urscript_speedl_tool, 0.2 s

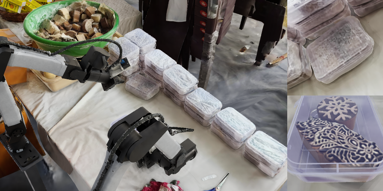R -5 901 679, -58 39 71, 78 1 63, 93. L -95 760 915, 59 59 54, 36 41 -84, 26. Camera 917, 0 68 73, 100 0 0

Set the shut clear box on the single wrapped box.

speedl(in_tool([0.014, 0.002, 0.045, 0.00, 0.00, 0.00]), a=5) # right
rq_move(0) # right
speedl(in_tool([0.000, 0.000, 0.000, 0.00, 0.00, 0.00]), a=5) # left
rq_move(184) # left
